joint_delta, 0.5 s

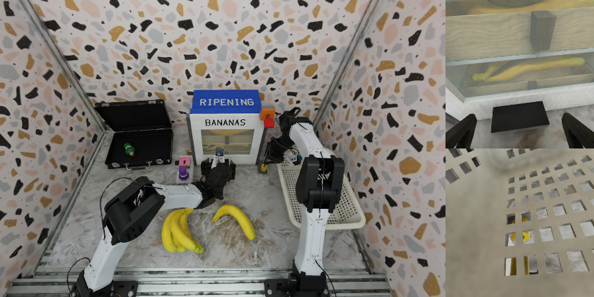R joints -1 130 116 -71 -20 104, 466 -263 91, 11 34 -94, -96 27 -2, 36. L joints -50 130 81 24 -41 -16, 454 -59 88, 94 -9 -32, -10 -99 -1, 95. Camera -60 -57 795, 64 -2 -77, -1 -100 1

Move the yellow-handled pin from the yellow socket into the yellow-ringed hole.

R500485488508499500464 L500500500500500500501
